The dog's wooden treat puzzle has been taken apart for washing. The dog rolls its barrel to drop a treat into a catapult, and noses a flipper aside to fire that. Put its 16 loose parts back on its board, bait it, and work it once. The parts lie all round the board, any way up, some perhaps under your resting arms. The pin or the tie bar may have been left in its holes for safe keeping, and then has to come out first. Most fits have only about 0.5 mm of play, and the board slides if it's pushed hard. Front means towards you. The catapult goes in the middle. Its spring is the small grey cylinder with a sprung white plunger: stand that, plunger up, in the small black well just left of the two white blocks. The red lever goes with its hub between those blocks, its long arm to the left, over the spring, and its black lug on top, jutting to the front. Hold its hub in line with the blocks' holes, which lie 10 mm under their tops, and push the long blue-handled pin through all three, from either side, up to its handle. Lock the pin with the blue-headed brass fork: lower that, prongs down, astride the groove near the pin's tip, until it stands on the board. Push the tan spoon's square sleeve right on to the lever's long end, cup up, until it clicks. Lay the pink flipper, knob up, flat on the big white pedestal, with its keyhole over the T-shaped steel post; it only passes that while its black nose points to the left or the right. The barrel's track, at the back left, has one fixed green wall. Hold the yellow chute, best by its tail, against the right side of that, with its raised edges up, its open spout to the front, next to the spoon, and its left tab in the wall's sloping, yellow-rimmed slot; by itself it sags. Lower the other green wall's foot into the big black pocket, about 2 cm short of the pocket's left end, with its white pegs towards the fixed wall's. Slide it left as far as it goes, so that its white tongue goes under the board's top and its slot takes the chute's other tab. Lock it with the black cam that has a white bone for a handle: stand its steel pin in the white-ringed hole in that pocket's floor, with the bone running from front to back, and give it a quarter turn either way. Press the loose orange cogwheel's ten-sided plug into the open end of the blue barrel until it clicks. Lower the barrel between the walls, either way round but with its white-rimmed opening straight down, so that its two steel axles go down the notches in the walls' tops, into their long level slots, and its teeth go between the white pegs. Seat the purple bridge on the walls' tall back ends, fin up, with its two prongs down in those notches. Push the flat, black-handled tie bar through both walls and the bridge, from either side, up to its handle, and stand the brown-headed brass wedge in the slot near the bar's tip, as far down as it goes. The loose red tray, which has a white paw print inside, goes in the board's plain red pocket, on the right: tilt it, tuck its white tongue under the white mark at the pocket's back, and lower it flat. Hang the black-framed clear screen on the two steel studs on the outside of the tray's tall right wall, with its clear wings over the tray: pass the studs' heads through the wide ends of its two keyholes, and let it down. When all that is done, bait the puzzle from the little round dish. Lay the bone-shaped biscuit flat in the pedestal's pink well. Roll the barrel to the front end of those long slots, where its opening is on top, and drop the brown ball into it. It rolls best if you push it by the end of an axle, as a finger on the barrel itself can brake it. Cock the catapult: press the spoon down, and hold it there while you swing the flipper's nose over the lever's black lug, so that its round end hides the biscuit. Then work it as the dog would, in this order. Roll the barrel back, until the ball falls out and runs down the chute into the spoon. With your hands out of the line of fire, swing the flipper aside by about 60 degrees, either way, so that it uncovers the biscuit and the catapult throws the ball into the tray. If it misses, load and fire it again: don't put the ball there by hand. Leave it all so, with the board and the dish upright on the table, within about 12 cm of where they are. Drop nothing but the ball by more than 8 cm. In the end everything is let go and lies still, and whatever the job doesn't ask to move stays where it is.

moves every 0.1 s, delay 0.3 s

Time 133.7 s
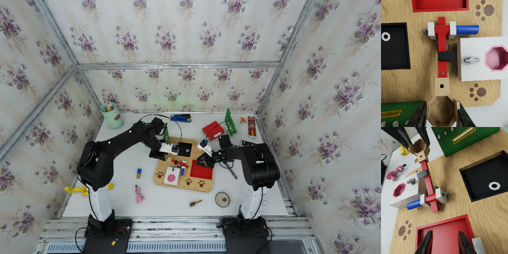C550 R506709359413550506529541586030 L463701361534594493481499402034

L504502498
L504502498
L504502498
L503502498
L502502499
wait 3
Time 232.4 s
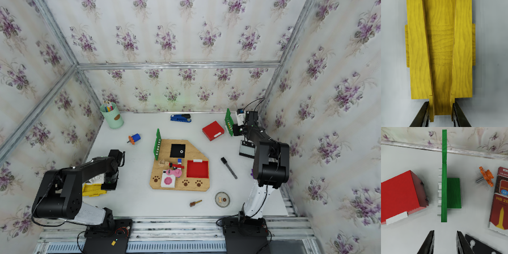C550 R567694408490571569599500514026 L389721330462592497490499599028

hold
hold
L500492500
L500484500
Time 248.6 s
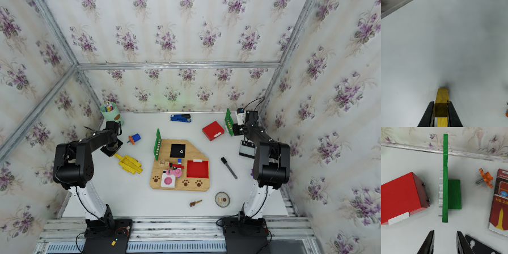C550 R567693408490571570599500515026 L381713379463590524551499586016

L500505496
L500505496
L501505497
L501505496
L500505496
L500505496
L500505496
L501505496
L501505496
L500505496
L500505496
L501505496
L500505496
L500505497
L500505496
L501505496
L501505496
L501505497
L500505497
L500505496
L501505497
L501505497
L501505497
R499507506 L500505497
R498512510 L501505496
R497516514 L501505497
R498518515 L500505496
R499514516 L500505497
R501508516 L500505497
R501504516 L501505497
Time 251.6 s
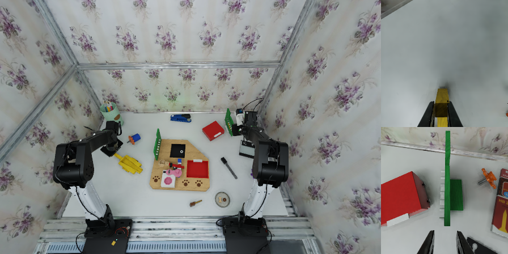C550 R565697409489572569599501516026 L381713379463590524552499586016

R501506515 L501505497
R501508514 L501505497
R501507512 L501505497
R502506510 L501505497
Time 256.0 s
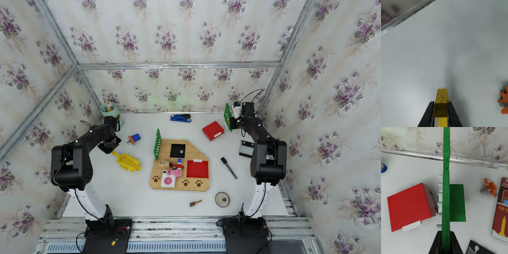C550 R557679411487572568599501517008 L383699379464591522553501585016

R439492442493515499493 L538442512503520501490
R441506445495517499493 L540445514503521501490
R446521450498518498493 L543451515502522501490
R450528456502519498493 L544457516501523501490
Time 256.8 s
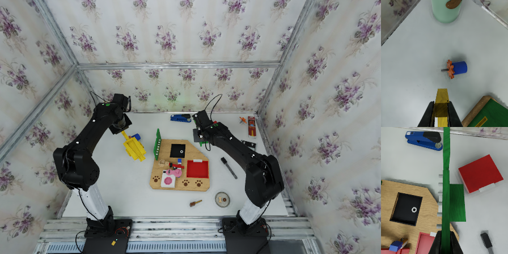C550 R507680377493581558599500511008 L408672391473589538580498560016

R487508490512514501493 L553475514504524501490
R490502490511512501493 L554478514504524501490
R498496496510510501493 L554482514504523501490
R505494502509509500493 L555485516505523501490
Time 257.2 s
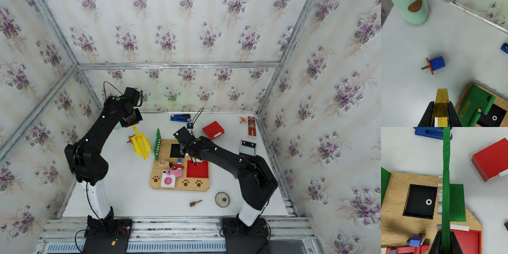C550 R495686369497577563600500504008 L424667397482588543591499541016

R510494506507508499493 L554491516505522501490
R511495505506507498493 L553495515506521500490
R510495505505507498493 L550499517506519500490
R510495505505506498493 L548501519507517499490
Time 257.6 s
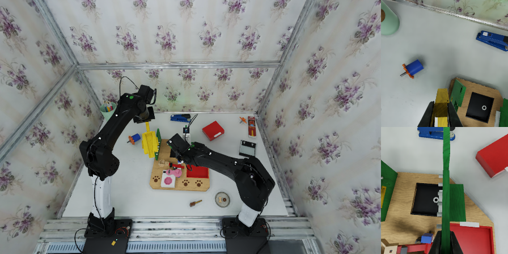C550 R492686367498574567600502501008 L441667402490588547598500521016

R510496505505506498493 L543501522509514498490
R510496505505506498493 L537503522509512497490
R509496504505505498493 L531503522509510497490
R510496504505505498493 L527505523509509497490
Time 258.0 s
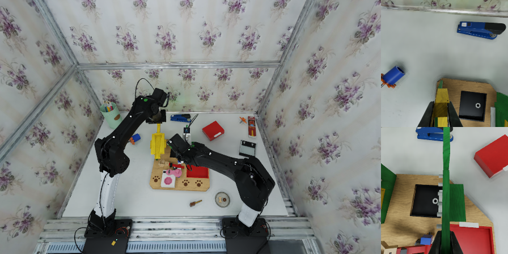C550 R492686367498574567600503500008 L455676405495588547600503505016

R510496504505505498493 L523508522508507497490
R510496504504505497493 L520511520508506497490
R510495504504505498493 L515513515507505497490
R509495504504505498493 L511514511506504497490
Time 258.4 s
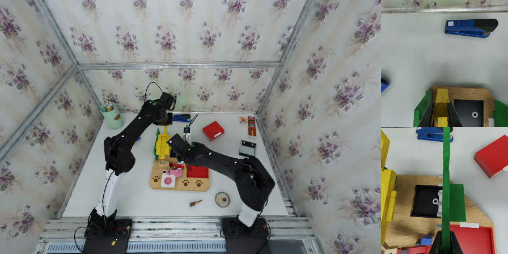C550 R492686367498574567600503499008 L461684410498587549600503499016

R509495504505505498493 L509510510507504496490
R509495504505505498493 L508507509508503496490
R509495504504505498493 L508501507506502496490
R510495504504505497493 L508499506505502496490
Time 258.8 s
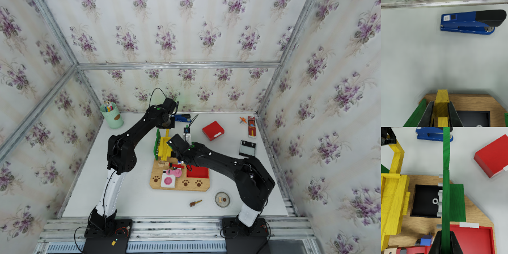C550 R492687367498574567600503499008 L463693412498587549600504497016

R509495504504505497493 L508496505503502496490
R509495504504505497493 L507495505503502496490
R510495504504505497493 L508494504503502496490
R510495504504505497493 L508494504503502496490
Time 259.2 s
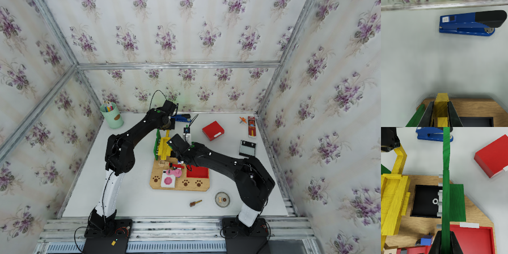C550 R492686367498574567600503499008 L463695413499586552600503496016

R510495504504505497493 L508494504503502496490
R509495504504505498493 L507494504503502497490
R510495504504505498493 L507493504503502497490
R508495503504505498493 L508493504503502496490
R508496503504504498493 L508494504503502496490
R508496503504504498493 L508494504503502496490
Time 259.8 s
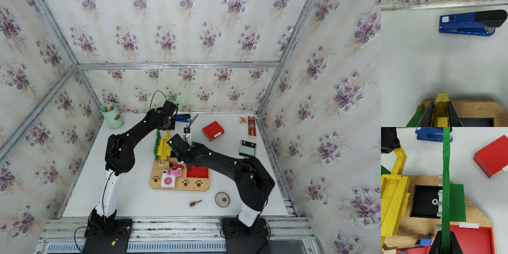C550 R492686368499574568600503499008 L463695413499586552600503496016

R508496503503504498493 L508493504503502496490
R507496502503503498493 L507493504503502496490
R507496502503503498493 L507493504503502496490
R507496502503503498493 L508493504503502497490
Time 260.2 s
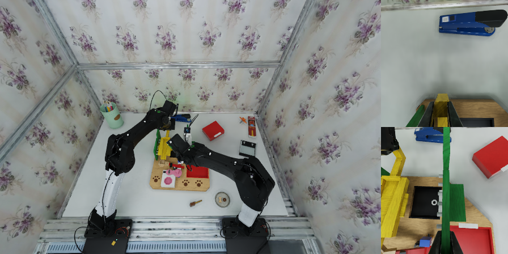C550 R493686368499573568600503498008 L463695413499586552600503496016

R507496502503503498493 L508493504503502497490
R507496502503503498493 L508493504503502497490
R506497502503503498493 L507493504503502496490
R505497501502503499493 L507493504503502496490
R504498500 L507493504503501497490
R503499500 L507493504503501497490
R502499500 L506493504503501497490
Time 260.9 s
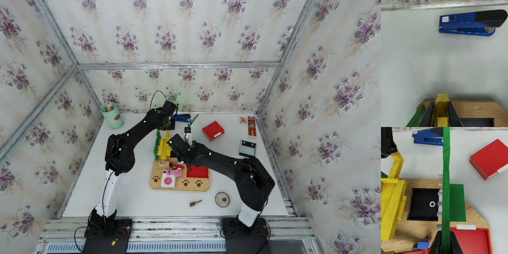C550 R494686368502572570600501496008 L463695413499586552600503496016

R502499500 L506493504503501497490
R502499499 L506493504503501497490
L506493504503501497490
L507493504503501497490
R502500499 L508494505502501497490
R502499499 L509495506502501498490
L511496507501500499490
L511497507500500500490
L508492504503500500490
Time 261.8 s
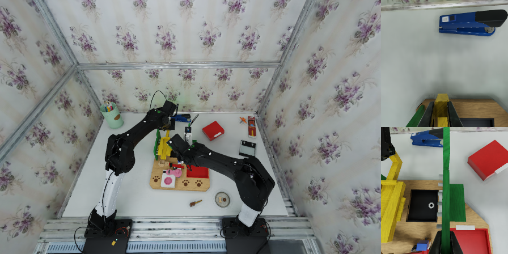C550 R494685369503571570600501495008 L463696413500586552600503496016

L505484501507501499490
L502477501511501498490
L502468504515501497490
L505454509518501496490
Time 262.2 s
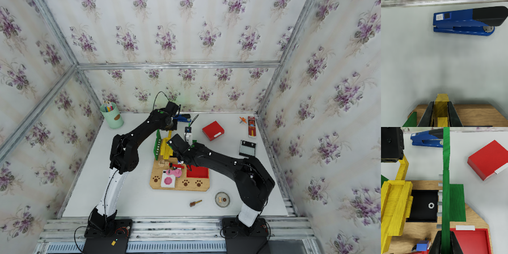C550 R494685369503571570600501495008 L466701414500587550600503496016

L505449510520501496490
L505450511520501496490
L505453511520501496490
L504458511518501497490
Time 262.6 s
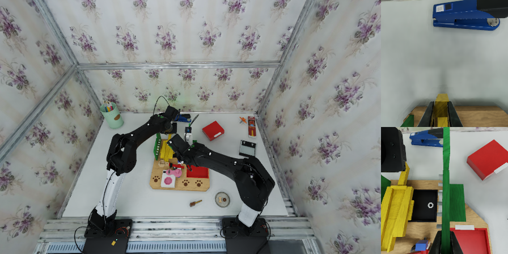C550 R494686368503571570600501494008 L465703413501584555600502496016

L503462510515501497490
L503464509513501498490
L502466507511501498490
L501467506511501498490
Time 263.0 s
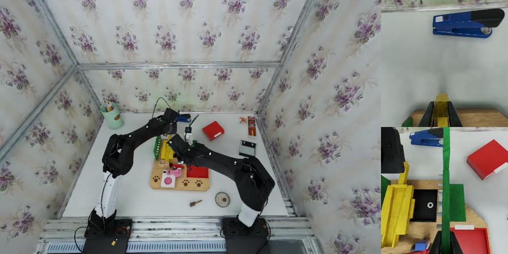C550 R495686368503572570600501494008 L465703413503579561600500495016

L501467505510501498490
L502465506510501498490
L503462508510501498490
L503460508510501498490
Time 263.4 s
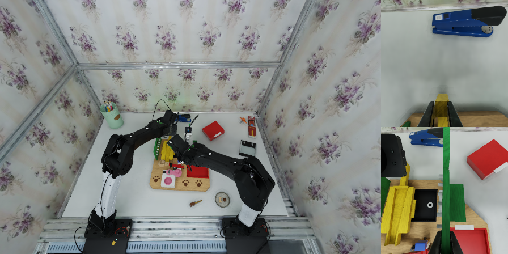C550 R495686368503572570600501494008 L465705412503578562600500495016

L502460507510501498490
L502461507509500499490
L502461506509500499490
L502461507509500499490
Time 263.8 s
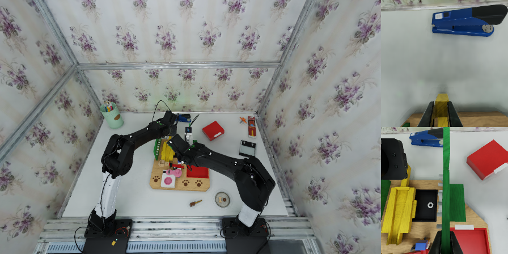C550 R495685368503571570600501494008 L465705413503578563600500495016

L502461507509500499490
L502461507509501498490
L502461507509501498490
L503461507509501498490
L502461506509501499490
L502462506509501499490
L502462506509501498490
L502461506509500498490
L502461506509500498490
L502461507509500498490
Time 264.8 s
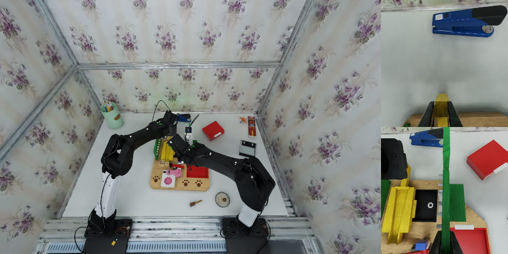C550 R495685368503571570600501494008 L465705413503578563600500495016

L502461507509501498490
L503460507509501498490
L503461507509500498490
L502461506509500498490
L502461506509500498490
L502461506509501499490
L502461506509501499490
L502461506509500498490
L502461506509500498490
L500462505509500498490
L497462504509500498490
L495463502509500498490
L496462504509500498490
L498462506510501498490
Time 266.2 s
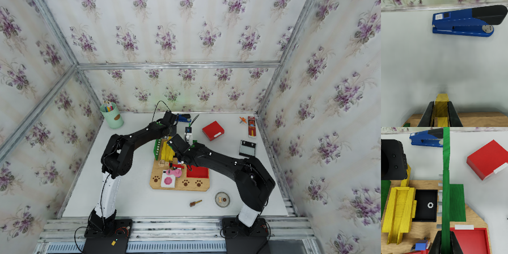C550 R495685368503571570600501494008 L465706412503578563600500495016

L501461508510501498490
L501462508509501498490
L501462508509501498490
L501462508509501498490
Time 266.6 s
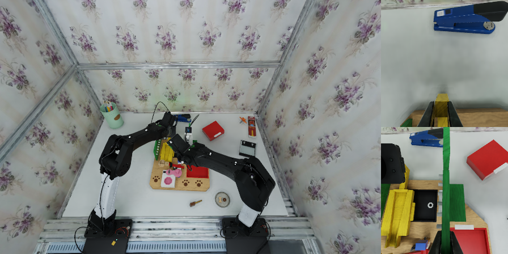C550 R495685368503571570600501494008 L464706411503577563600500495016

L501462508509500498490
L500462508509500498490
L500462508509500498490
L500462508509500498490
L500462507509500498490
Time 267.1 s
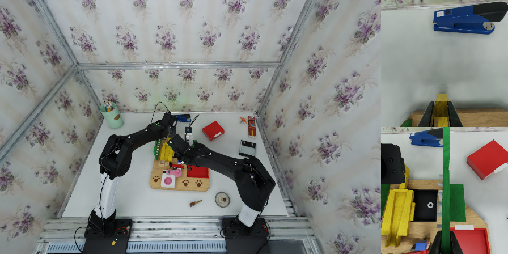C550 R495685368503571570600501494008 L464706411504577564600500494016

L500462507509500498490
L500462507508500498490
L500462507508500498490
L500462508509500498490
L500462508509500498490
L500462507508500498490
L500462507508500498490
L500462507508500498490
L500462507508500499490
L500462507508500498490
L500465507508500499490
L500470507507500499490
L500474506506500500490
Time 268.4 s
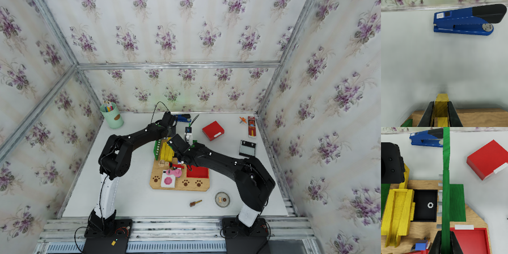C550 R495685368503571570600501494008 L464704411504576565600499494016

L500474506506500500490
L500474506506500500490
L500474506506500499490
L500474506506500499490
L500475506506500499490
L500478506505500499490
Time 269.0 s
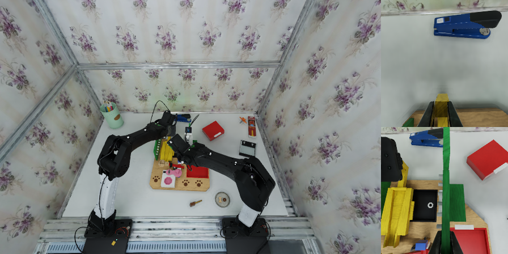C550 R495685368503571570600501494008 L464703412504576565600499494016

L500480506505500500490
L500480506505500499490
L500480506505500499490
L500480506505500499490
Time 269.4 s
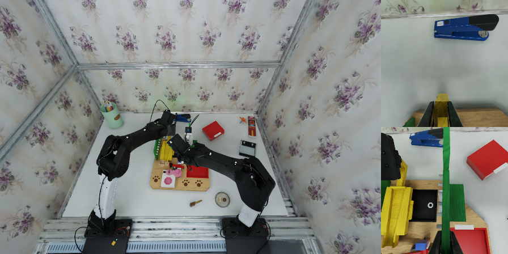C550 R495685368503571570600501494008 L464701412504575566600500494016

L500480506505500499490
L500480506505500499490
L497477505506500499490
L494475505506499499490
L494477505506499498490
L494484504504499499490
L494493503
L495498501
L496498501
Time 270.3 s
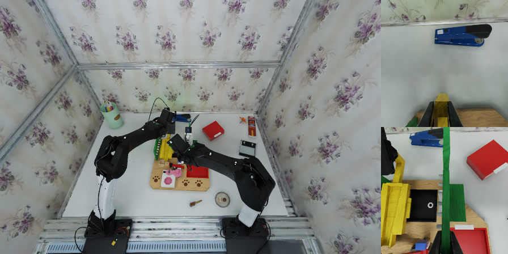C550 R495685368503571570600501494008 L464696413506572569600498494016

L496498501
L496498501
L496498501
L496498501
L496498501
L497497501
L499496501
L500496501
L500496501
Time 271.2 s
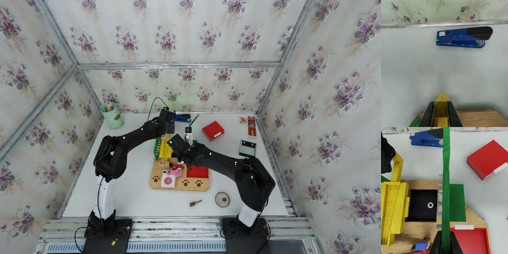C550 R495685368503571570600501494008 L463696413505572569600499494016

L501497500
L500497500
L500498500
L501497500
L501498501
L501498501
L501498501
L501498501
L501498501
L501498501
L501498501
L501498501
L501498500
L500498500
L501498500
L498500500
L496502500500499500490
L494504500
L492505500498499501490
L493505499
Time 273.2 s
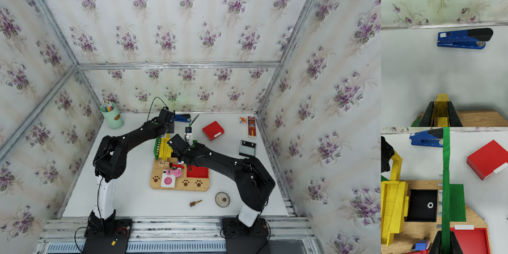C550 R495685368503571570600501494008 L463695413505571570600499494016

L496504498
L498504498
L498504498
L498504498
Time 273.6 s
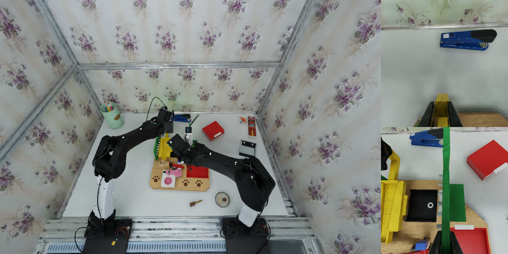C550 R495685368503571570600501494008 L461696414504571570600499496016

L498504497
L498504498
L498504497
L498504498
L498504498
L498504498
L498504497
L498504498
L498504498
L498504498
L498504497
L498504498
L499503498
L499504497
L498503498
L498504498
L498504498
L498504498
L499503498
L498503498
L498504497
L498505496
L498505496
L499505496
L499505496
L498505496
L499505496
L499505496
L499505496
L498505496
L498505496
L498505496
L499505496
L499505496
L499504497
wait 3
L497501500
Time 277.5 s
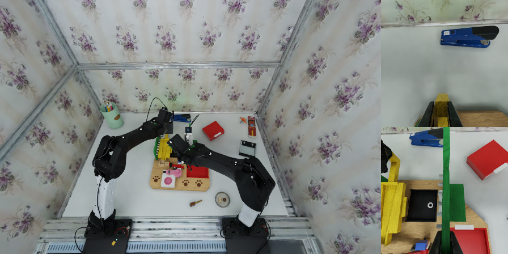C550 R495685368503571570600501494008 L461697413504572569600499495016

L494501501
L493501502
L495501501
L497501501
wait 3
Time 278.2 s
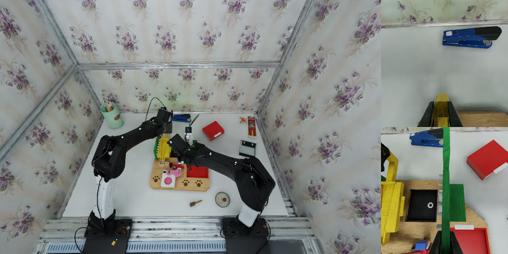C550 R495685368503571570600501494008 L459697413503572569600500496016

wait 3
R491504500501500500493 L500500500
R481507500503500500493 L501500500
R473510500504500500493
R467513502504500500493
R467512504505501500493
R469508505505502501493
R477505505505502501493
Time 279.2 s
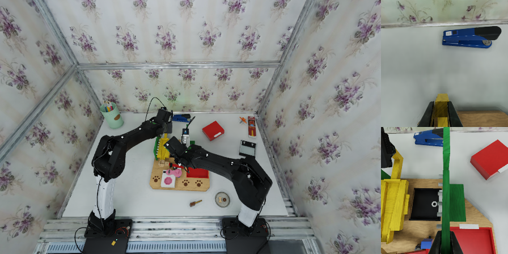C550 R489688367503570571600500496008 L459697413504572569600499495016

R481505505504502501493
R484505505503502501493
R486505505
R486506504
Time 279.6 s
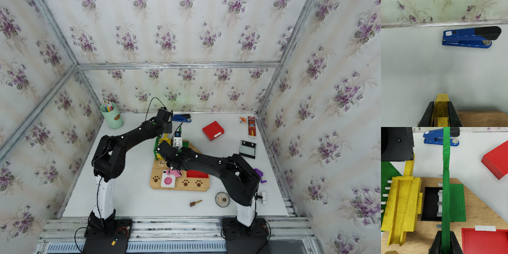C550 R481690367502568573600501496008 L459697413504572569600499495016

R487506503
R486507503
R488507503
R488507502
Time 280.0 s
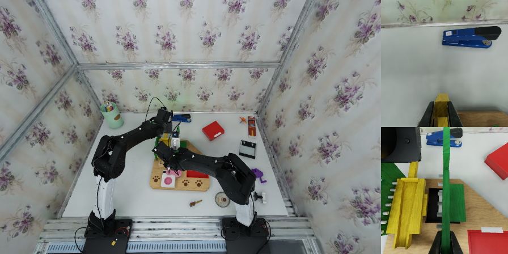C550 R478691368502567574600502496008 L459697413504572569600499495016

R489507502
R489507502
R492507501
R495507501
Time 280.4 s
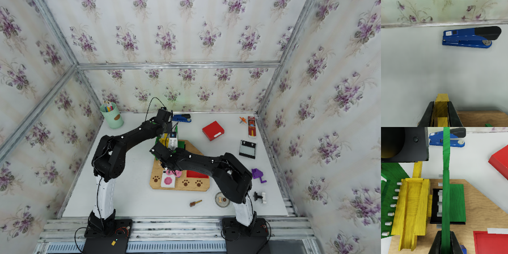C550 R475691369501566575600503496008 L459697413504572569600499495016

R497506501
R497506501
R498506501
R498507501499501497493
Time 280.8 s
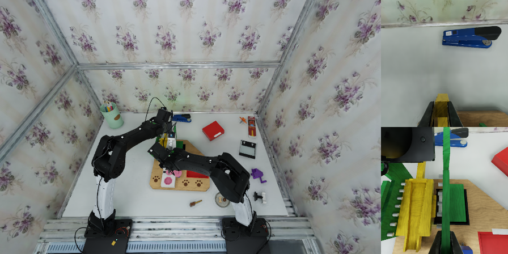C550 R474691369501566575600504496008 L459697413504572569600499495016

R498507500499501497493
R498507500499501497493
R499507500499501497493
R499508500499500497493
R499508500499500497493
R499508500499500497493
R499508500499500497493
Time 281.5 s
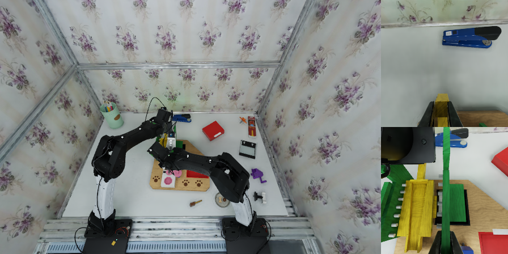C550 R473691369501566575600504495008 L459697413504572569600499495016

R499508500499500497493
R499508500499500497493
R499507500
R499504500
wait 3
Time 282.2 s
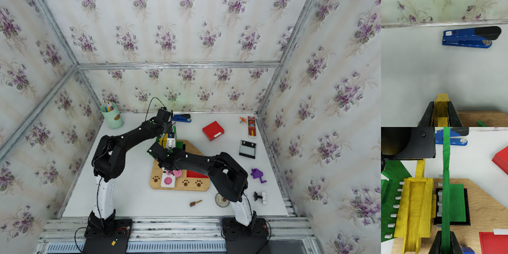C550 R473694369503567574600502495008 L459697413504572569600499495016

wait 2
R500502499
R500506499
R500509499
R500512499
R500513499
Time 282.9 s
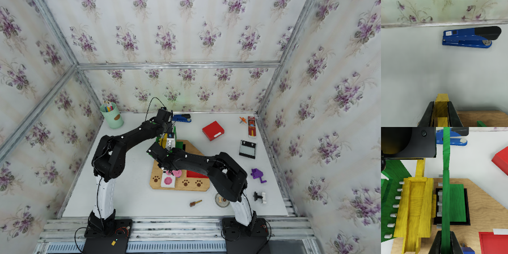C550 R473693369503567574600501495008 L459697413504572569600499495016

R501514499
R502512497
R502510496
R501507495
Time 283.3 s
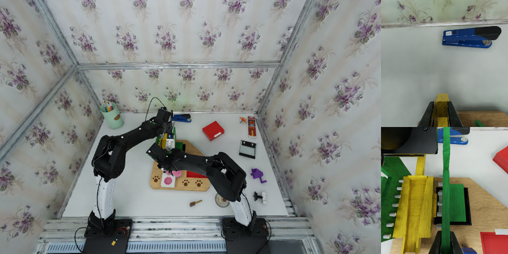C550 R473695369503567574600501495008 L459697413504573569600499495016

R501506495
R502506498499501501493
R503507500497501501493
R503507502496501501493
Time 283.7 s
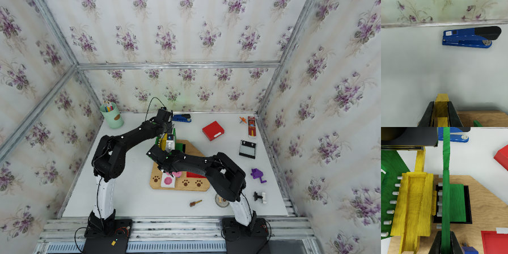C550 R472696368503567574600500496008 L459697413504573569600499495016

R503507503494500501493
R501509503494500501493
R501511503495500501493
R502510502495500501493
